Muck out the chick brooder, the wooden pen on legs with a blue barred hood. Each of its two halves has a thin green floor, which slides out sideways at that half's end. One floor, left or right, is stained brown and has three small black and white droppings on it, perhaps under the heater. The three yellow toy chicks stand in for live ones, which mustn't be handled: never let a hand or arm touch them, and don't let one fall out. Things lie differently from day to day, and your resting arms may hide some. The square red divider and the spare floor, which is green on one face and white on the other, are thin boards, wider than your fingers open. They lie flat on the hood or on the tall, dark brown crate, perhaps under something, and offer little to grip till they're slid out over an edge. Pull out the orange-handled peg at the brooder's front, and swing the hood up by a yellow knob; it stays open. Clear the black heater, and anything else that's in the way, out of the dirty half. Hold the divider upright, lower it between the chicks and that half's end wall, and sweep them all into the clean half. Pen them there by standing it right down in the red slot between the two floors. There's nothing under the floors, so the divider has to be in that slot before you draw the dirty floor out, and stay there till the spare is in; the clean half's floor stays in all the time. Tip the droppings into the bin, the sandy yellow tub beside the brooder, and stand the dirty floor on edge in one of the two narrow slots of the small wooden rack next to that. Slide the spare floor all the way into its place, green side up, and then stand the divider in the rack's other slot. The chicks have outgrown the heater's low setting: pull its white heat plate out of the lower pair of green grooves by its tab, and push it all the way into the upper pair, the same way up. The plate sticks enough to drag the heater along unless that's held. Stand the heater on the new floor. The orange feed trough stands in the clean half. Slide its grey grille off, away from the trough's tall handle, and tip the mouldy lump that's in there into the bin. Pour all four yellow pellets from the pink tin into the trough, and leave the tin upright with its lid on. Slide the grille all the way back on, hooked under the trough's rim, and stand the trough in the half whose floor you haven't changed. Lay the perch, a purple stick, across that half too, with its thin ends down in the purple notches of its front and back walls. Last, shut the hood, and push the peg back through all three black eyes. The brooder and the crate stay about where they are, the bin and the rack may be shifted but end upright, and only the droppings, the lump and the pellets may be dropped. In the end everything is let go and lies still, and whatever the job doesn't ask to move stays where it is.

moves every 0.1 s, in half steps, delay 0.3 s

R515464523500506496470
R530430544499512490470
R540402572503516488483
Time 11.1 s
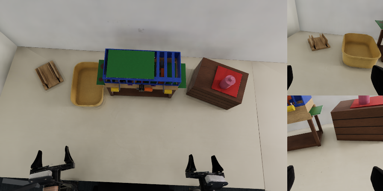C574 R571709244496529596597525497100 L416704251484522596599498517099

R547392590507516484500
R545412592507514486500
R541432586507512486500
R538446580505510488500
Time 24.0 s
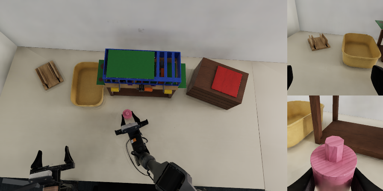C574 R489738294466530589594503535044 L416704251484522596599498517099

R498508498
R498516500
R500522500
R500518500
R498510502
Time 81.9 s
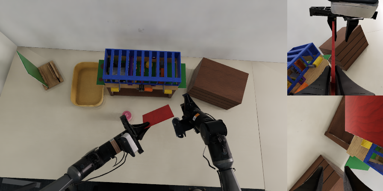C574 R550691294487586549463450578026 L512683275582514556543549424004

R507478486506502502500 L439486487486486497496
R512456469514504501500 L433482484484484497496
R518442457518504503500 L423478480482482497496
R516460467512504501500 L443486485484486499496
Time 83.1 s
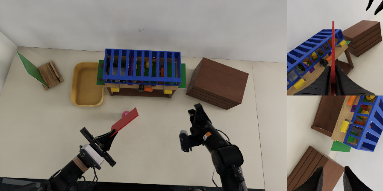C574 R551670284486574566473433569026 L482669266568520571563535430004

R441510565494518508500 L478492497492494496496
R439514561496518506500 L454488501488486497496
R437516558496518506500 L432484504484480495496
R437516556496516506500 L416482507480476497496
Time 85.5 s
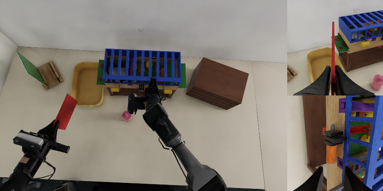C574 R516692310500582557505443582026 L432667274526539588595505470004

L496508506494498492496
L500506504496500494496
L504504502496502494496
L504504502496502496496
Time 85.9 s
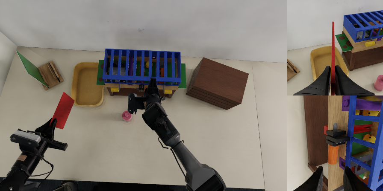C574 R516693310501582557504443582026 L429668275524540588596503472004

L504504502496502496496
L506504502496504496496
L506502500
L506502500
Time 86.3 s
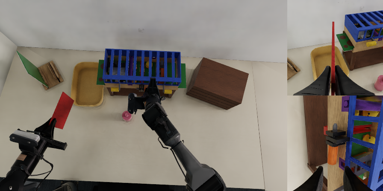C574 R516693310501582557504443582026 L429668276523541588596503473004

L504500500
hold
hold
hold
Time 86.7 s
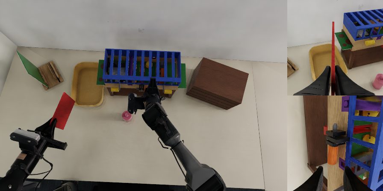C574 R516693310501582557504443582026 L429669276525542587596501472004

hold
hold
hold
hold
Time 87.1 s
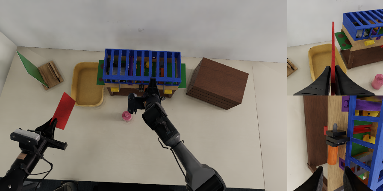C574 R516693310501582557504443582026 L429669276525542587596500472004

R499514510
R497526518
R495534522
R499536520
R505532518
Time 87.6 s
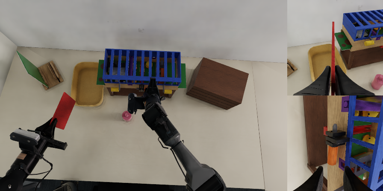C574 R515693311500582557504443582026 L429668276525542587596500472004

R507528518
R507524518
R507524518
R507524518
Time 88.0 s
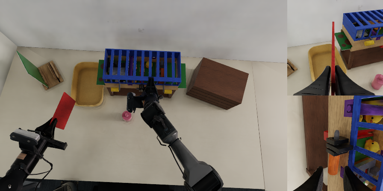C574 R514698313500582557503443582026 L429668276525542587596500472004

R505524516
R505520514
R507514512
R506510508
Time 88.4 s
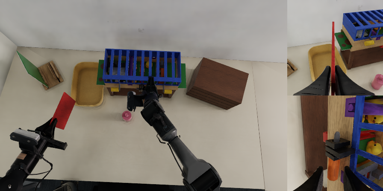C574 R514700315500582557503443582026 L429668276525542587596500472004

R506508508
R506506506
R506506506
R504506506
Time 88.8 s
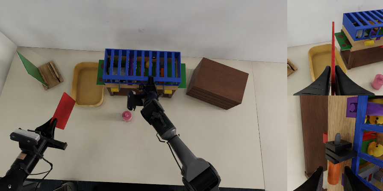C574 R514702316500582557503443582026 L429668276525542587596500472004

R502502504
hold
hold
hold
hold
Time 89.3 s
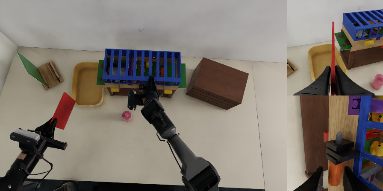C574 R515703316501583556504444583026 L429668276525542587596500472004

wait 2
R500500500500500500495
R502500500500500500495
R502500500500500500492
R500500500500500500492
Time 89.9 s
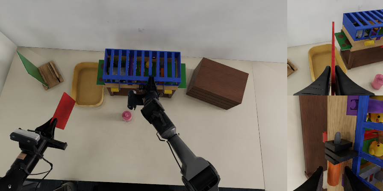C574 R515703316501582557504443582025 L429668276525542587596500472004

R500500500500498500492
R500502498498498500493
R500502498498498500495
R500502498500500500495
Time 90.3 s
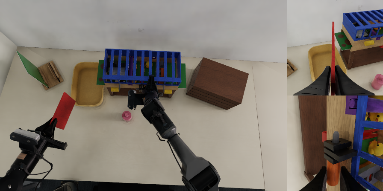C574 R515702316501582557504443582017 L429668276525542587596500472004

R514502497500500500506
R530502496
R528502496
R532502496
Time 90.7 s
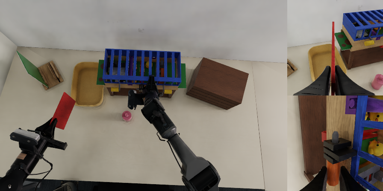C574 R515702317501582557504443582016 L429668276525542587596500472004

R530500494
R530500494
R520500495
R516498495
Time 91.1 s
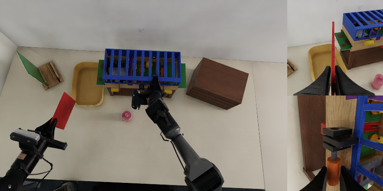C574 R520703317501582557504443582016 L429668276525542587596500472004

R514498495
R518498495
R518496495
R518494495
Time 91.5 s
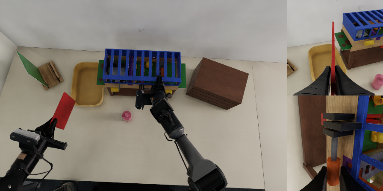C574 R523703317501582557504443582016 L429668276525542587596500472004

R512492495
R506492496
R506494498
R506496498
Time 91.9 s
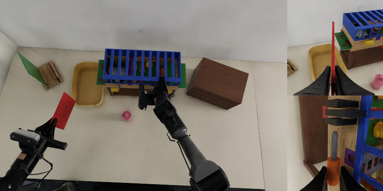C574 R526704316501582557503443582016 L429668276525542587596500472004

R506496496
R506496498
R506496498
R504498498
R504500498
hold
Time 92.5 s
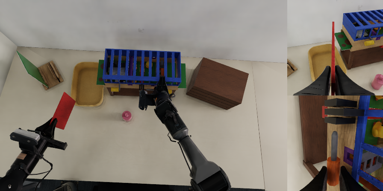C574 R526703316500582557503443582016 L429668276525542587596500472004

hold
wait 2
R503474478498500498490
R504446458
R502452462
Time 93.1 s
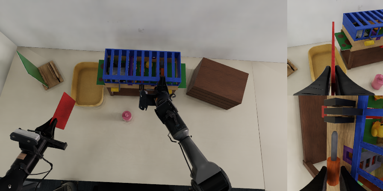C574 R526703316500582557503443582016 L429668276525542587596500472004

R495472474
R502500462494498498490
R509518441490494499490
R510528427488492499490
